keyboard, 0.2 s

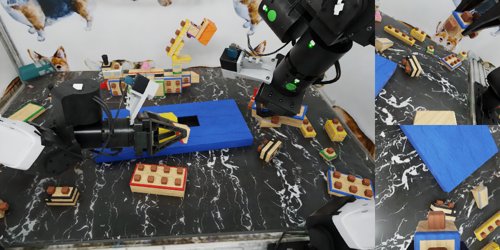R 154 288 379, -14 90 41, 42 -33 85, 32. L -18 334 356, 97 14 21, 25 -43 -87, 31. Camera 505, 0 67 74, 100 0 0

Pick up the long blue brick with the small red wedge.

R> a3 f8 w4 k4 q6 j1 x32 L> d16 f13 w2 i6 e1 j1 x31
